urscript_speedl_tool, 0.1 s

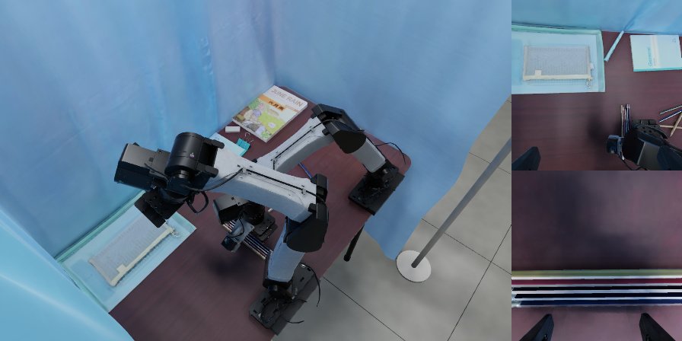R -16 978 518, 1 100 0, -74 1 67, 74. L -190 668 443, -30 85 43, 66 -14 74, 94. Camera 1005, -1 80 60, 100 1 0

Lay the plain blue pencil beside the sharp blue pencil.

speedl(in_tool([-0.043, 0.010, -0.084, -0.03, -0.01, 0.28]), a=5) # right
rq_move(53) # right
speedl(in_tool([0.000, 0.000, 0.000, 0.00, 0.00, 0.00]), a=5) # left
rq_move(0) # left
